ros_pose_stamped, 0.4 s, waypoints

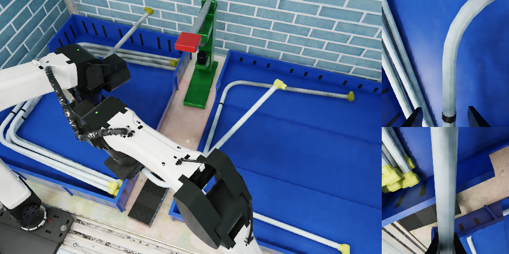R 179 60 127, 12 -8 -99, 90 -40 14, 13. L 260 247 133, -2 35 -94, 91 -39 -16, 48. Camera -63 -160 800, 50 17 -85, 29 -96 -1
right_pose: {position: {x: 0.1793, y: 0.0597, z: 0.1273}, orientation: {x: 0.836, y: 0.543, z: 0.029, w: 0.066}}
right_gripper: {position: 0.0127}
left_pose: {position: {x: 0.2597, y: 0.2466, z: 0.1334}, orientation: {x: -0.829, y: -0.531, z: -0.088, w: 0.153}}
left_gripper: {position: 0.0477}

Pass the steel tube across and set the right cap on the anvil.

right_pose: {position: {x: 0.1802, y: 0.0591, z: 0.1289}, orientation: {x: 0.836, y: 0.543, z: 0.030, w: 0.065}}
right_gripper: {position: 0.0000}
left_pose: {position: {x: 0.2639, y: 0.2455, z: 0.1296}, orientation: {x: -0.830, y: -0.529, z: -0.089, w: 0.153}}
left_gripper: {position: 0.0000}
